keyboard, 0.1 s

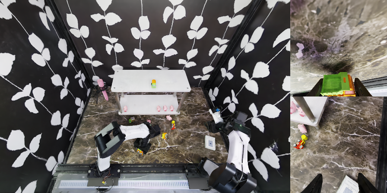R 432 726 362, -18 77 61, 96 1 27, 58. L -19 877 226, -17 95 -25, 85 1 -52, 48. Camera 906, 1 78 63, 100 -1 0

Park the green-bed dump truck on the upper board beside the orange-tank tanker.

L> a3 r26 w9 i3 e4 l2 x4
